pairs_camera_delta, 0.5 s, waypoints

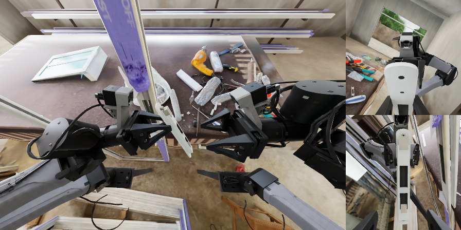R 88 48 239, -98 11 15, 6 -57 82, 65. L -17 23 231, 97 -21 -15, 0 57 -82, 27. Camera 552, -1 -46 -89

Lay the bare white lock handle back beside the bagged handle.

R: position x=+1 y=+4 z=+0 rotation rx=-1.0 ry=+0.0 rz=-0.4 grip=-1 | L: position x=+1 y=+0 z=-5 rotation rx=+0.3 ry=+0.8 rz=+0.0 grip=-27
